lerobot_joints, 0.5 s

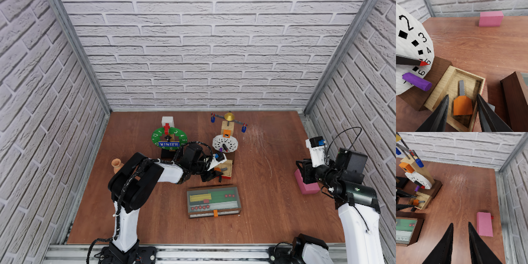R joints -17 49 50 -44 -22 -19, 270 -322 240, 76 16 -63, 20 -98 0, 26. L joints -35 115 56 20 30 28, 346 -40 54, 27 -80 -54, -96 -27 -7, 47. Camera -108 50 896, 62 0 -79, 0 -100 0
{"right_j1.pos": -16.8, "right_j2.pos": 48.7, "right_j3.pos": 50.0, "right_j4.pos": -43.6, "right_j5.pos": -22.4, "right_j6.pos": -19.3, "right_grip.pos": 28, "left_j1.pos": -34.5, "left_j2.pos": 114.6, "left_j3.pos": 55.9, "left_j4.pos": 20.1, "left_j5.pos": 30.0, "left_j6.pos": 27.7, "left_grip.pos": 50}

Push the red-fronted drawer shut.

{"right_j1.pos": -16.8, "right_j2.pos": 48.7, "right_j3.pos": 50.0, "right_j4.pos": -43.6, "right_j5.pos": -22.4, "right_j6.pos": -19.3, "right_grip.pos": 27, "left_j1.pos": -32.8, "left_j2.pos": 107.5, "left_j3.pos": 54.1, "left_j4.pos": 14.5, "left_j5.pos": 31.1, "left_j6.pos": 28.8, "left_grip.pos": 50}
